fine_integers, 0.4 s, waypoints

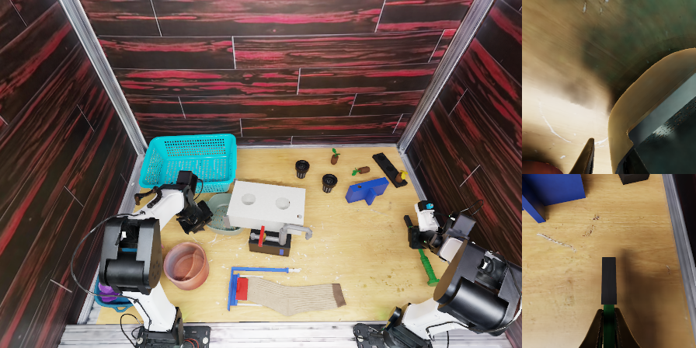R 308 -455 40, 67 0 -74, 0 -100 0, 9. L 335 249 45, 14 -21 -97, 56 -79 25, 27. Camera -117 52 882, 63 0 -78, -1 -100 -1
30804,-45459,4025,29279,74,11304,879,33478,24928,4507,27603,8739,1054,2704

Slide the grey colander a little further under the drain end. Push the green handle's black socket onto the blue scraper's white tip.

30930,-45382,4341,29254,188,11499,0,34074,24873,5243,27433,8636,1315,2788
